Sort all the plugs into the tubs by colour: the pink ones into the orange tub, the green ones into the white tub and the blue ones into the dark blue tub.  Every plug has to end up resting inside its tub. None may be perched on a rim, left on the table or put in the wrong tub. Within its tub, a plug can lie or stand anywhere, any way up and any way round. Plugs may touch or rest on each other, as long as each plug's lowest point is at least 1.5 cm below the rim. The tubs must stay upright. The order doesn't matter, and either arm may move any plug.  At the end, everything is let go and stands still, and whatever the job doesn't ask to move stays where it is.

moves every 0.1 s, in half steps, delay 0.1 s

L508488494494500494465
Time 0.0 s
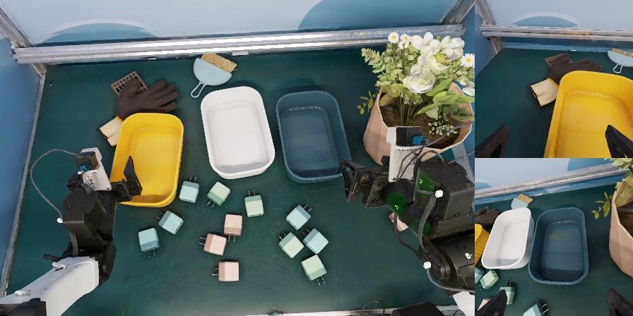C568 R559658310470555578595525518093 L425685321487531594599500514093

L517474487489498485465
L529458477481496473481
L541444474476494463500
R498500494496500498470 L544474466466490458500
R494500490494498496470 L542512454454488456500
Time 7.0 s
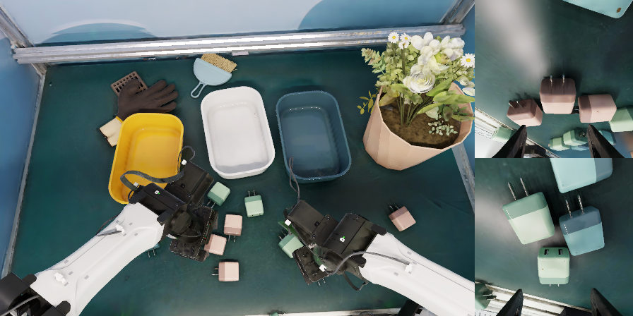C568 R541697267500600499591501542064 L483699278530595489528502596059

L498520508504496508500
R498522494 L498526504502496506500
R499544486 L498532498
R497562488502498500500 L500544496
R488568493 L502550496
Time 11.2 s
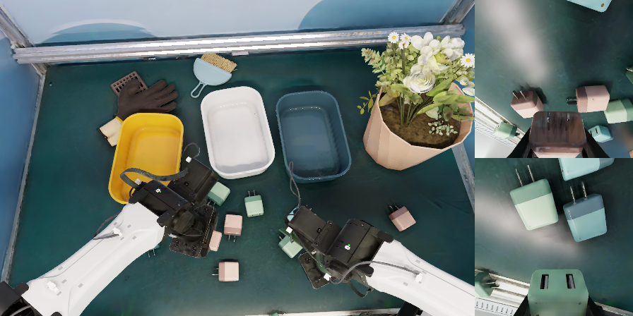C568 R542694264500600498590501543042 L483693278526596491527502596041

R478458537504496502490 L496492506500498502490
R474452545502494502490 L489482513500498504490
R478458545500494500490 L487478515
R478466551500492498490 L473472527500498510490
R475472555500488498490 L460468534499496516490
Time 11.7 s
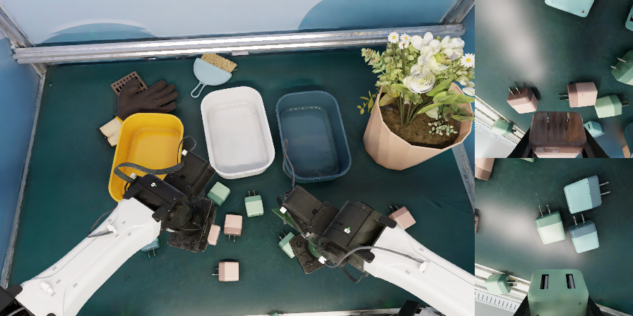C568 R535684272495600503590504544042 L482689281526596493526500597041

R473478557500488498490 L456468540497496520490
R467488562502488500490 L448486546495496524490
R465498566502486502490 L440506545493496528490
R465506566502486502490 L436516543493496528490
R463510570504486502490 L436518549495498528490
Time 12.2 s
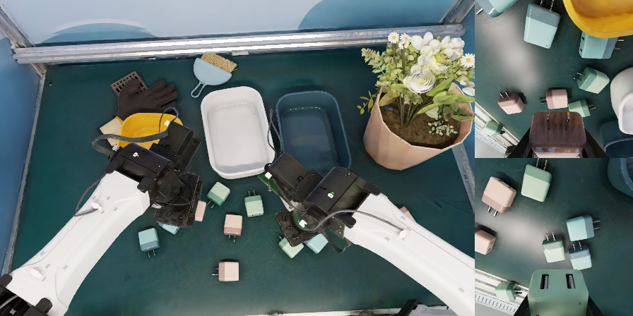C568 R528678284494600504587504549042 L474682293517598498521499598041

R456510574506486504490 L435516555495498528490
R454510576506486506490 L439516555497498528490
R452510580508488506490 L439518557497496528490
R452512582508488508490 L437520555497496528490
R454512578508488508490 L439520553497496526490
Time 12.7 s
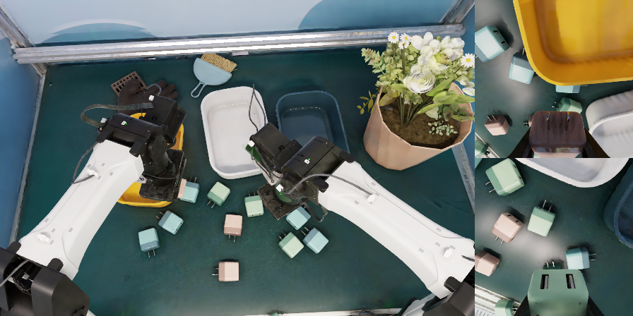C568 R519678297491599507584504555042 L463682305504600500516499599041

R452512580508486508490 L439526551497496526490
R450512582508486506490 L444530549497498526490
R452512578506486506490 L450532544495498524490
R454518578506488504490 L456552536495498522490
R458524576504488504490 L463568528495498518490
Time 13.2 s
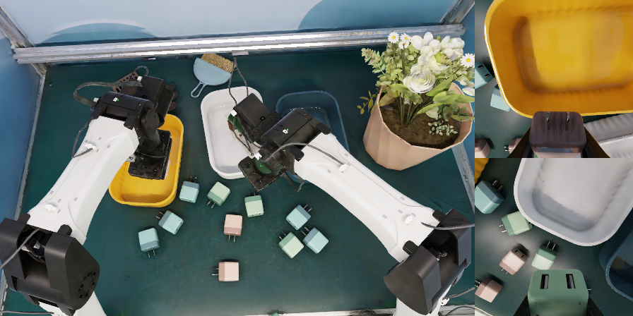C568 R509678312485598512580505560042 L453683317492600502512499599041

R463526570504488504490 L471574525495500516490
R465542568502488502490 L479588519497500512490
R467554566502488502490 L485600513498500510490
R467558564502488502490 L490600510498500508490
R471574559502490502490 L493592512500500506490
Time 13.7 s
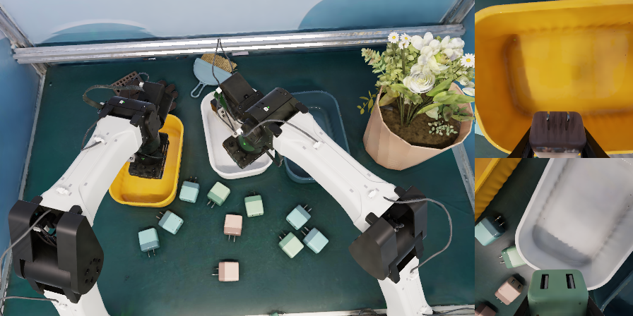C568 R500682325481597515576504565042 L449694319486599500511501599041

R471582555504492504490 L495584512
R474584551504492504490 L496574508
R474590549506492506490 L496564506
R478596549506494506490 L496556504
R482584541506496506490 L496548500
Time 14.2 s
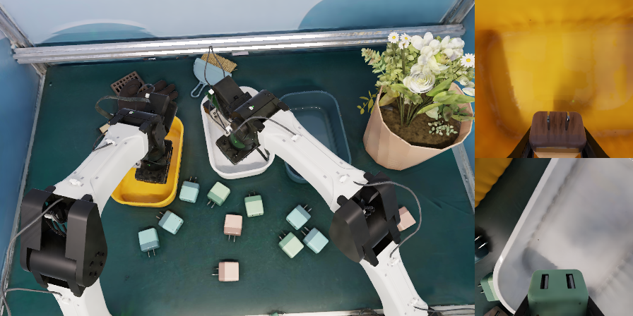C568 R496695332481597515573504568042 L449704321486599502511500599041

R488586531504496504490 L494542498496500506514
R495590522 L494538494494500506513
R497580518 L492530494494500506510
R499570516 L494522492494500506500
R499550516502498502514 L494506492494502506500
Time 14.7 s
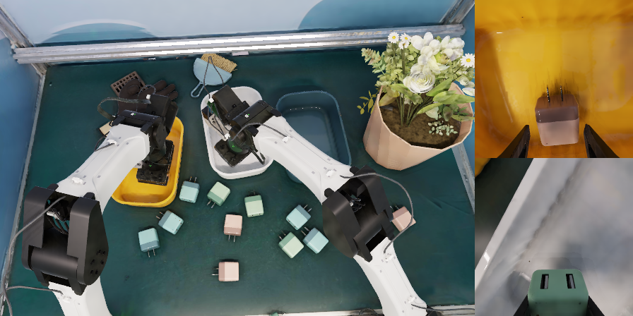C568 R494706334479597516572504569042 L449705321486599503511499599053

R499540514502498502512 L492490492494502506500
R501522512500500502510 L486464491494506504500
R506510508 L479446487494508504500
R506476506 L467432480494516504500
R506440506 L459422474496520502500
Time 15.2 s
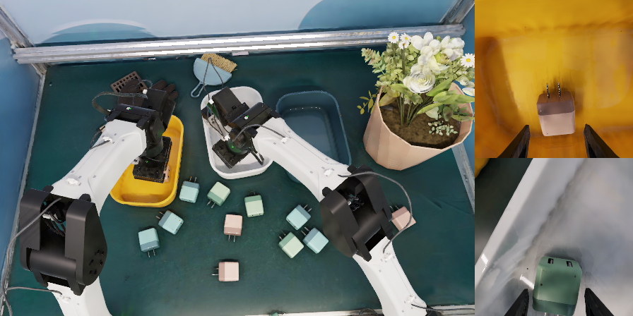C568 R493706335478596517572504570053 L447700322485599502514500599053

R498408500500498502500 L453420472496528500511
R497400484 L449426470496532500511
R490428455494494496505 L453444470494534500506
R481454435492490496505 L457460470494536500500
R476486427492490494500 L469474474494532500500
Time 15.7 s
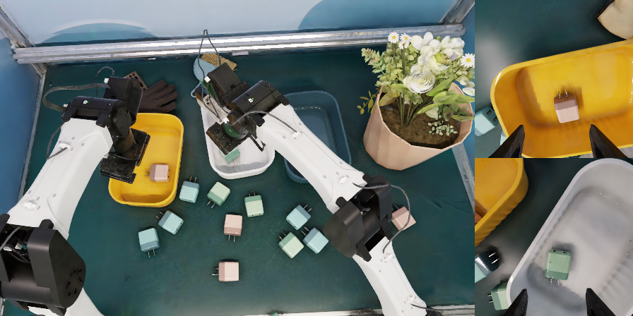C568 R491686335475595521571503570056 L437685318486599505528499596063

R468490424496490498500 L471486479496532498500
R463486428502492502500 L471496477496530498500
R461484438506492504500 L469502476494530498500
R451484444510492508500 L467506478496530498500
R447488445512492509500 L469508482498530498500
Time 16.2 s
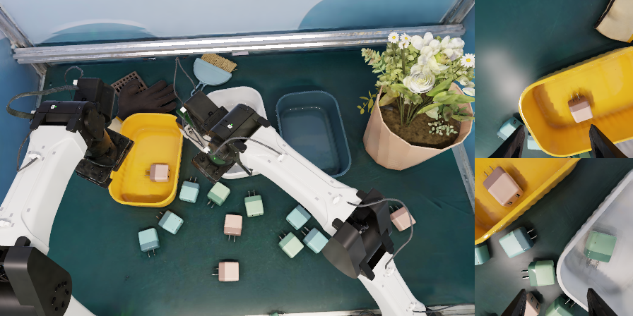C568 R484686318477596514564505577058 L429680315488599506543500590063

R450492448510494508500 L471510483498530498500
R448490447512494509500 L471508489502530498500
R446490447512494509500 L468508490504532498500
R448488449512494509500 L470510491504530496500
R448498447510494510500 L468508492504532496500
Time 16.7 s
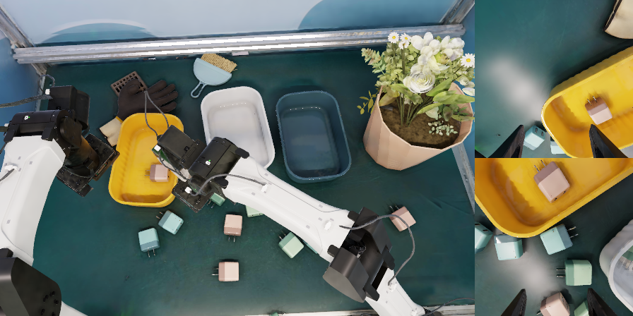C568 R474686303474596514558503582058 L421680310490599506556500583063

R450506448510494510500 L468508494504532498500
R456510454510496508500 L470510495504530498500
R458524464510496508500 L470510495504530498500
R463534476510498510500 L472510495504530498500
R471542485510500508500 L476508495506528498500
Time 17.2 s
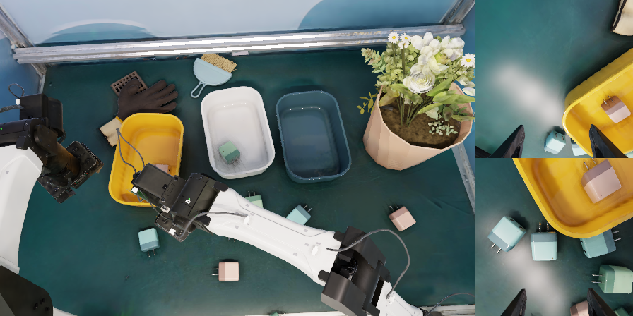C568 R466690290472595514552502585058 L414680307493599508568499573063

R476530495510502510500 L484508499506524498500
R476520503510502510500 L488508501506522498500
R480518507508502510500 L488508503504518498500
R482518509508502510500 L488510501504516498500
R488522509506502508500 L490510502504514498500
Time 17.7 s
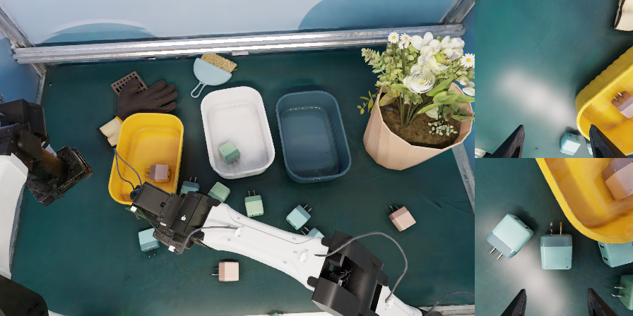C568 R463697287471594516551501586058 L409680306494599509576498564063

R488520505506500506500 L492510502504512500500
R488516505506500506500 L496508504504510500500
R490518506506500506500 L496508504504510500500
R492524506 L494508504506510498500
R494522508 L494508504506508498500
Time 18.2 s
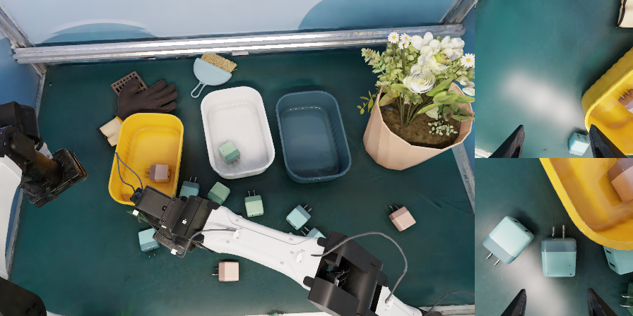C568 R463700286470594517551501586058 L407680305495599510580499560063

R494514510 L498508504506506498500
R494512508 L502508508504504498500
R496512508 L504510508
R496510508 L504508508
R496510508 L504508508
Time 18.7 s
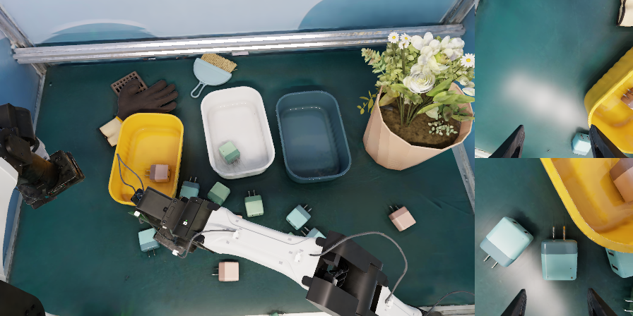C568 R462701286469593517551501586058 L406680304495599510581498558063

R498510508 L504510508
R498510506 L504510508
R498510506 L504510508
R498510508 L504510508
R498510506 L504510508
R498510508 L502508506
R498510508 L502506504
R498510508 L502504504
R498510506 L500502502
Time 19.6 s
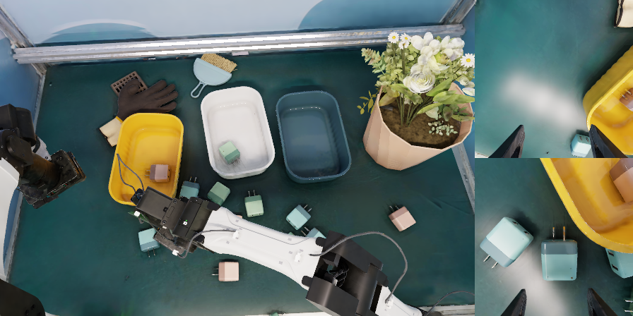C568 R462701286469593517551501586058 L406681305496599512582497558063

R498510508 L500504502
R498508506
R496506506
R498506506
R498506506
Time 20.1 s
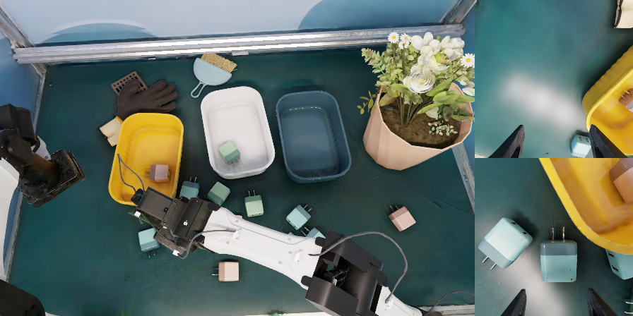C568 R462701287469593517551501586058 L406681305496599512582497558063

R498506506
R498506506
R498506506
R498506504
R498508504
R500506502
R500504502
R500506502
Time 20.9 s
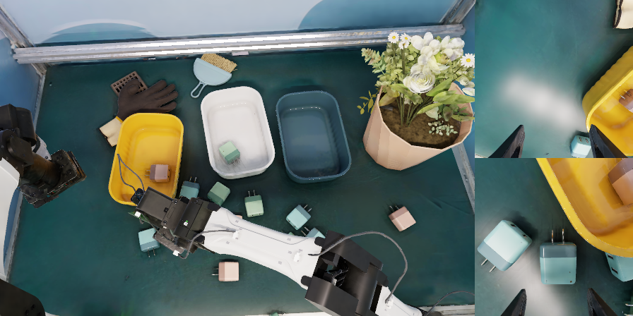C568 R462702287468593518551501586058 L406681305496599512582496558063

R502506502
R496522508504500508505
R489538513509498516505
R485546517511498519500
R473528521513496523500
R461506524513496523500
R467504522511498517500
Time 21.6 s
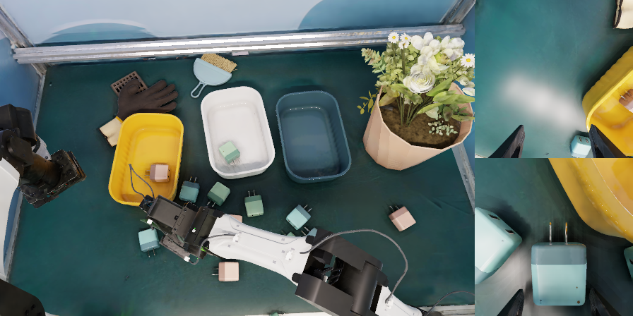C568 R462711287464591520550501586062 L406681305496599512582496558063

R477510517508498510500
R487520513
R494528510
R500534508
R502534506500498496463
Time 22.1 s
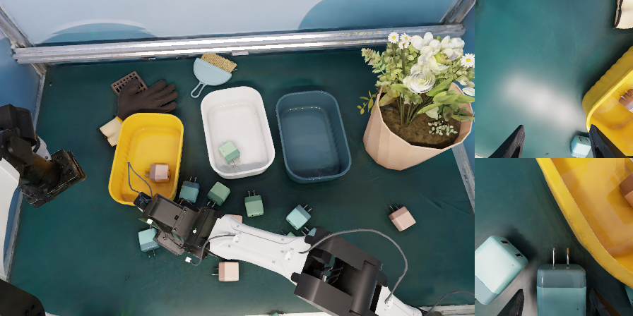C568 R458710289457587523550501587062 L406681305496599512582496558063

R504532506500500496463
R504528506500500496480
R504528504498500496484
R504528504498500496484
R506528506498500496484
R504514504
R504502504
R506472502
R510444498
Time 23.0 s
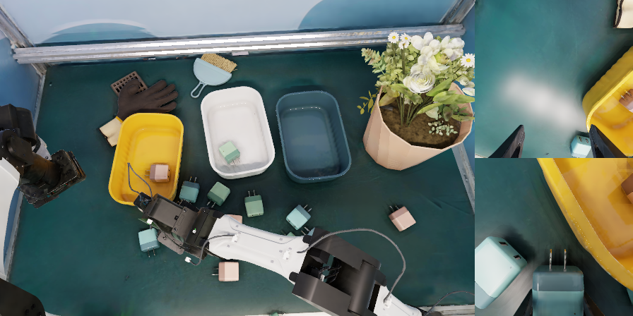C568 R458710289457587523550501587042 L406681305496599512582496558063

R514416495
R516392493
R512392493
R508406496504500506490
R506442500
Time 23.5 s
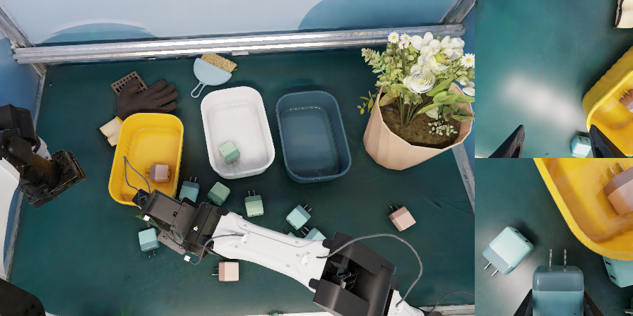C568 R461699288459588523550501587042 L406681305496599512582496558063

R506470502
R504482504
R500480504
R498478506
R496478506
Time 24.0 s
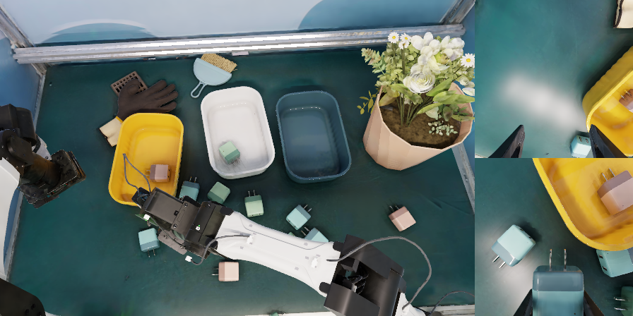C568 R462696287460589522550501587042 L406681305496599512582496558063

R496478506
R496478506
R496478506
R496478506
R496478506
R496478506
R496478506
R496480504
R496482502
R496486502
R498486502
R498488502
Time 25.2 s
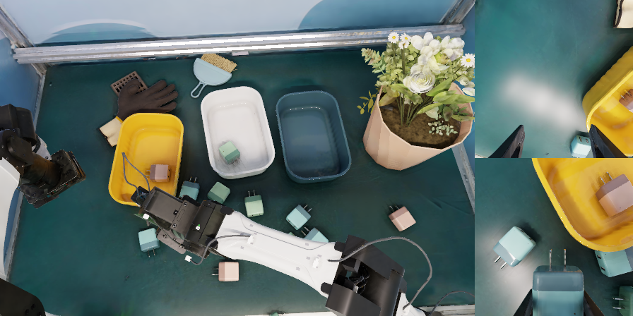C568 R462695287459588523550500587042 L406681305496599512582496558063

R498490502
R498488502
R498488502
R498488502
R498488502
R498488502
R498490500
R498492500
R498496500
hold
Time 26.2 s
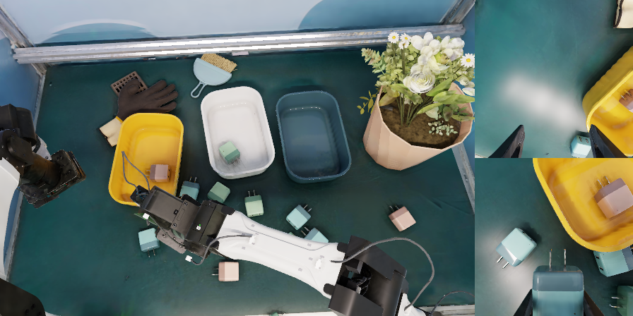C568 R462694288459588523550501587042 L406681305496599512582496558063

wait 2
R500488502
R500476502
R514452509498500498490
R529434515498502498490
R535442514
R555458525494504494490
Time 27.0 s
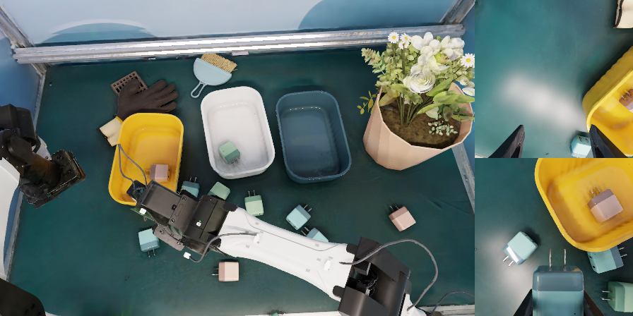C568 R462686289458587524550501586042 L406681305496599512582496558063

R569478531492506492490
R575496532490506490490
R580506534490506490490 L504500496500504502500
R585516530488504489490 L510500494500506502500
R583524526488502489490 L512498495500508502500
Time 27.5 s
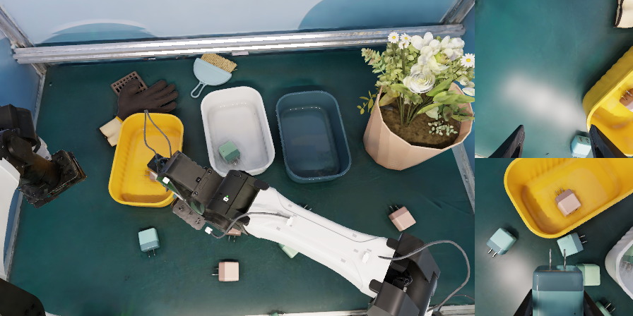C568 R474677298460588527556500583042 L406682305496599511582497557063

R583526528488502489490 L518494493502514502500
R583524530488502489490 L528490491502520504500
R579522528488502489490 L535488486502524504500
R581522528488504491490 L537482486504526506500
R583524526488504491490 L537478484506528506500
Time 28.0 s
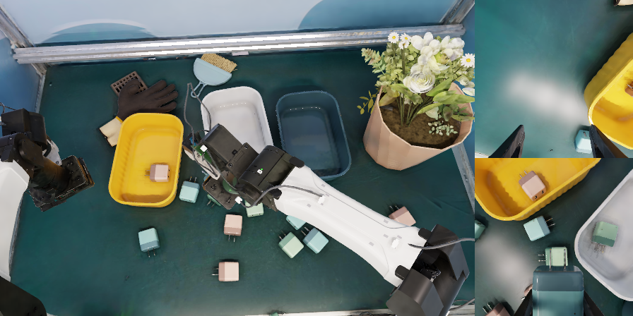C568 R489677307465590526561501579042 L411684303497600508587498550063

R579524522486502491490 L537480484504528506500
R579522524486502491490 L535482484504528506500
R581522526486502491490 L535484484502528506500
R579524522486502491490 L533484482502526506500
R581524522486502491490 L533484480502528506500
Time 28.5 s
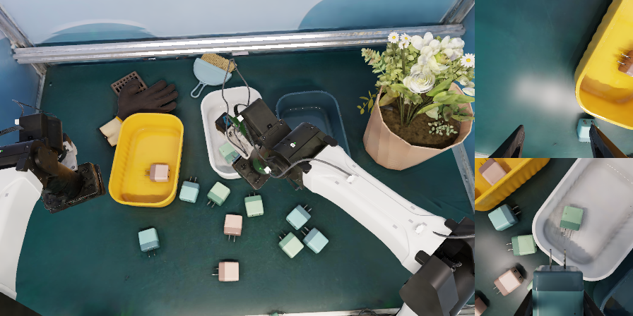C568 R505677317470592526566501575042 L418683300498600509594499534063

R581524520486502491490 L533484478502528506500
R577524518486502491490 L531484475502528506500
R577522520486502491490 L533484476500528506500
R577520522486502493490 L533486476500528506500
R573518524486502495490 L533486476500526506500
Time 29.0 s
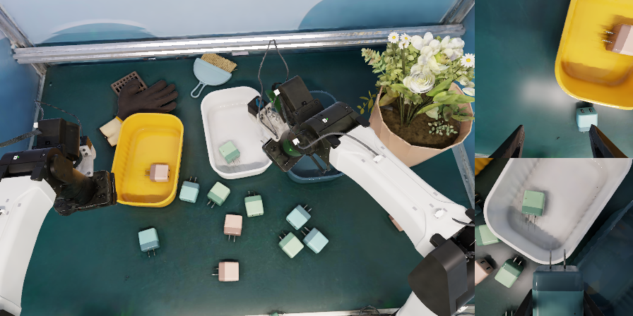C568 R521678325476594525571500570042 L425683297498600509599500517063

R571528527488502495490 L533488474500528506500
R567542527488502495490 L535486472500530506500
R555552519486500495490 L531486475500526506500
R543578514484498495490 L531486473500526504500
R534604510484498495490 L531488473500526504500
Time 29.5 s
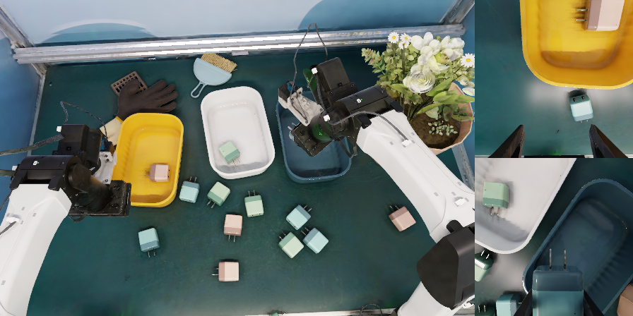C568 R536677332479594527575498566042 L432682294498600508600502499063

R526614505484498497490 L529488473500526504500
R518624501486498497490 L533488474500528504500
R508624502490498500490 L533488474500528506500
R500612502492496502490 L529488473500526504500
R498608502492498502490 L533488472500528504500
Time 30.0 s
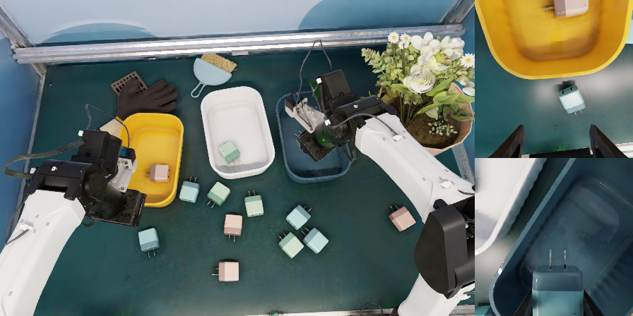C568 R541692334482596523575498566041 L440682290498600506598503482063

R498604500492498502490 L538488470500532504500
R500592496492498504490 L546488466500538504500
R500582492492498502490 L548490464500538504500
R500562492492498502514 L546490464500538504500
R500550490492498502512 L546490466500538504500
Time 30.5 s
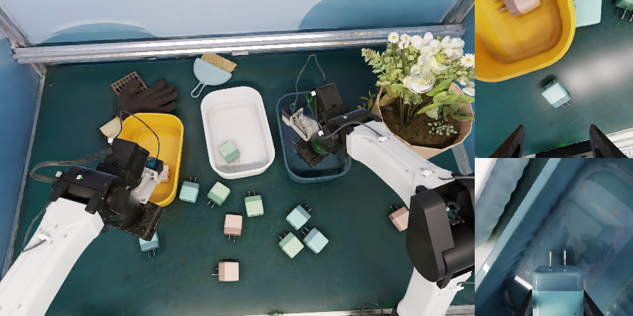C568 R540703335482595524575498566042 L449682286499600505592503460063

R503534488490498502510 L544488466498538504500
R505522482488498501500 L544488466498538504500
R509494474486498499500 L540488468498536504500
R514466469486500499500 L539488472500534504500
R513452471488500501500 L531488479500526502500
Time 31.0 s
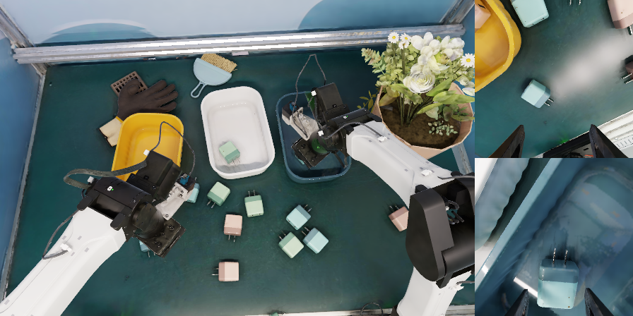C568 R540703335482595524575498566053 L459682280498600503579503438063

R524440461490500502500 L529488481500524502500
R534442450488500499500 L529488483500524502500
R541450440484502499500 L533488484500526502500
R547464430482502499510 L535488484500526500500
R554476423482502497510 L535488486500526500500
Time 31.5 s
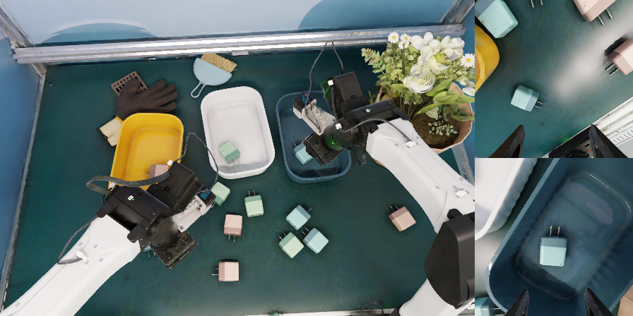C568 R545687331482595525576497565055 L466682276498600502567503426063

R556486417480502497505 L535488486500526500500
R560504409478502497500 L537486486500528500500
R564518409478502497500 L537488484500528500500
R564526409478502497500 L535488482500526500500
R564526413478502497500 L535488482500526500500
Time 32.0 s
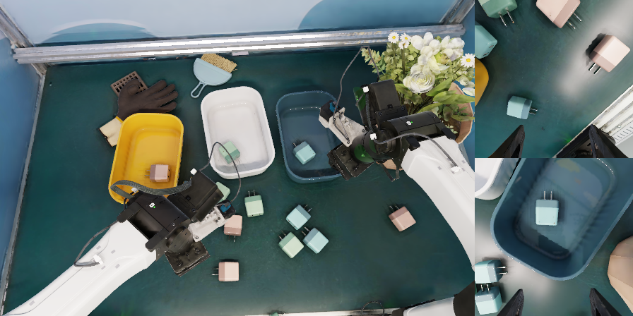C568 R557680320485596524579497561063 L472682273498600502553503415063

R564526417480500499500 L537488482500526500500
R562526419480500499500 L537490484498526500500
R566528419480500499500 L539498482498528498500
R564526423480500499500 L539504480498528498500
R558528429480500501500 L539506480498528498500
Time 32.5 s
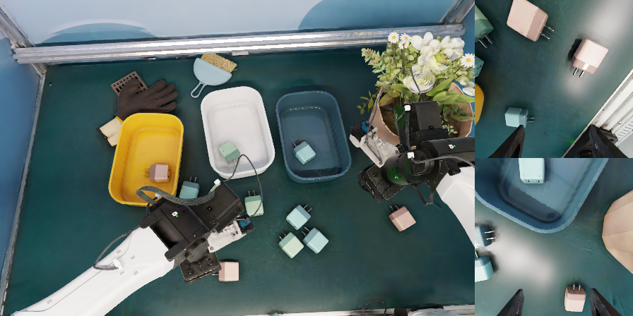C568 R572680308489597522582497557063 L479683269497600501538503408063

R559528433480500501500 L545518482498528496500
R563528433480500501500 L549530482498530496500
R551528442480498503500 L543530486500526494500
R551536444480498503500 L543542482498528496500
R553546446480498503500 L545550480498528496500
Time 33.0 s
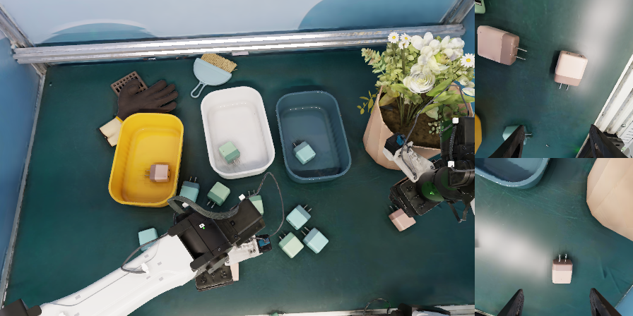C568 R587680300493598520585495553063 L486688266496600500521501402063

R538546452480498505500 L539540484498524494500
R528558461482496505500 L533534488500518494500
R518568469486496505500 L526524493500514494500
R515578471486496505500 L524524495500512494500
R511568479488498505500 L518522493500510496500
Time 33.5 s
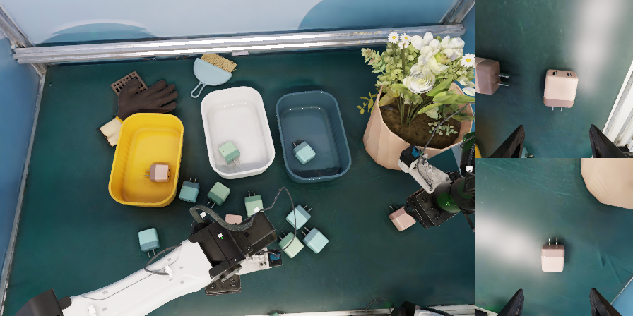C568 R596686295494599515586497551063 L491696263497600500509500400063

R505560486490496506500 L512518493500508496500
R501558488490498506500 L512512495500504496500
R499558484488498505500 L510512494
R497554482488498505500 L508510494
R497550482488498505500 L506510492
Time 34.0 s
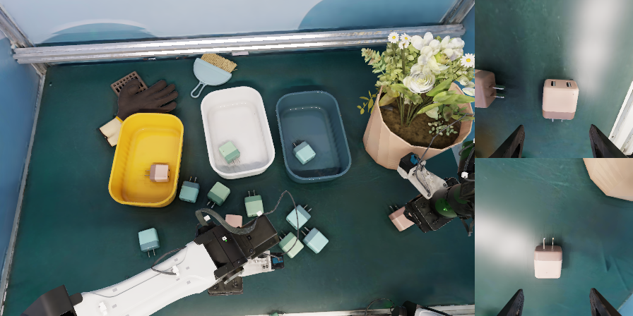C568 R598693295495599515585496552063 L492699263498600501507501400063

R497546480488500507500 L506508492
R495548480488500507500 L506508494
R493548478488500507500 L506508494
R491548478488498507500 L504508494
R491540478488498507500 L504506492
